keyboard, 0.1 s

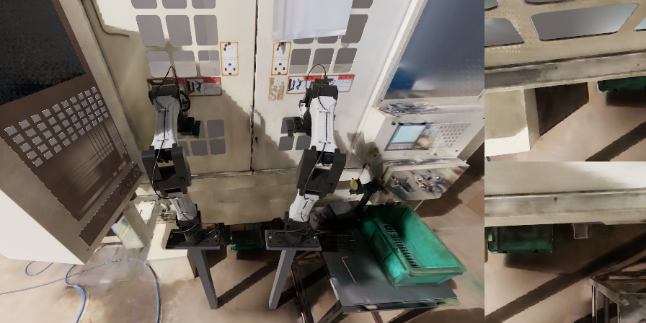R 239 406 682, -1 86 51, 100 1 2, 92. L -233 413 691, 0 87 49, 100 0 -1, 92. Camera 869, 0 62 78, 100 0 0

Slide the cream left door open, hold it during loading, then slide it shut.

R> d5 f3 s5 e2 L> d7 r2 s1 i2
